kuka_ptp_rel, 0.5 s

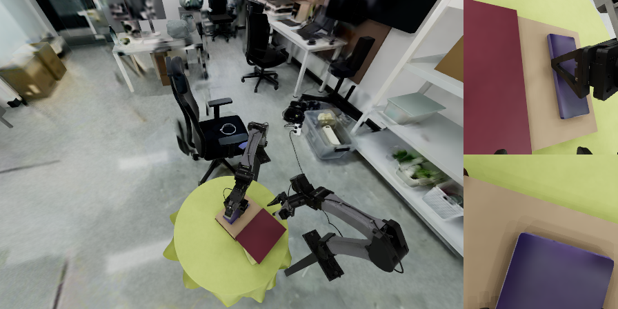R joints 49 120 90 -31 4 5, 341 32 63, 36 32 -88, 67 -74 1, 68. L joints -79 67 45 -37 -44 -95, 175 115 156, 76 -20 -61, 23 -80 55, 47. Camera 476 373 985, -22 -60 -77, -94 35 0

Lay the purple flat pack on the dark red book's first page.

R: PTP_REL {A1 -0.12, A2 0.15, A3 0.37, A4 -0.44, A5 -0.27, A6 0.08}
R: GRIP(42.9)
L: GRIP(47.6)
